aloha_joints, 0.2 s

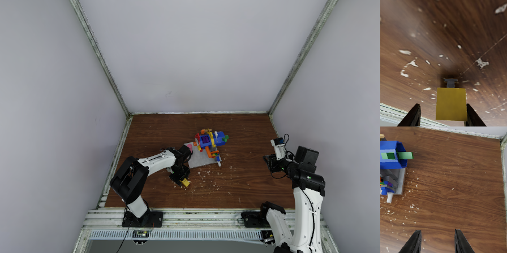R joints -22 43 53 -55 -23 -22, 228 -323 239, 74 13 -66, 17 -99 0, 40. L joints -37 97 57 -52 16 -88, 186 107 37, -20 -19 -96, 76 -64 -3, 52. Camera -130 49 910, 64 2 -77, 0 -100 -2
[-0.647, 1.689, 0.996, -0.916, 0.277, -1.532, 0.55, -0.388, 0.753, 0.930, -0.965, -0.405, -0.380, 0.43]

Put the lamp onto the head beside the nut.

[-0.656, 1.709, 0.987, -0.858, 0.279, -1.541, 0.55, -0.388, 0.753, 0.930, -0.965, -0.405, -0.380, 0.43]
